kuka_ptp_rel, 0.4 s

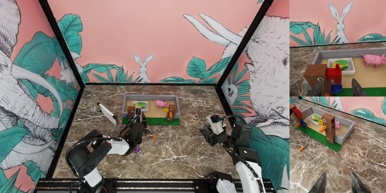R joints -13 40 35 -34 -38 -27, 245 -257 192, 73 45 -51, 52 -85 0, 42. L joints -49 97 33 53 -45 -4, 366 99 153, 99 -1 -13, -2 -100 -5, 46. Camera -106 61 884, 64 0 -77, 1 -100 1

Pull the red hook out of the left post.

R: GRIP(42.5)
L: PTP_REL {A1 0.23, A2 0.29, A3 0.67, A4 -0.86, A5 0.02, A6 -0.46}
L: GRIP(24.5)
